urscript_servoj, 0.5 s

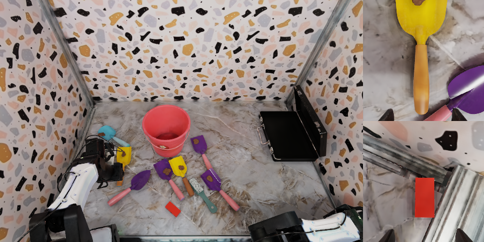R joints -79 47 26 -38 -5 -13, 57 -512 80, 22 -48 -85, -91 -42 1, 59. L joints 11 73 42 -43 8 6, 254 330 83, 34 -8 -94, 5 -99 11, 52. Camera -132 58 876, 65 0 -76, 0 -100 0
servoj([-1.3701, 0.8136, 0.4565, -0.6712, -0.0957, -0.2266]) # right
rq_move(92) # right
servoj([0.1919, 1.2657, 0.7405, -0.7549, 0.1342, 0.1016]) # left
rq_move(111) # left

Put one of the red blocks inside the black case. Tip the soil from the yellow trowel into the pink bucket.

servoj([-1.2682, 1.0248, 0.3115, -0.3019, 0.0281, -0.1781]) # right
rq_move(94) # right
servoj([0.1814, 1.3629, 0.5758, -0.4953, 0.1287, 0.0926]) # left
rq_move(132) # left
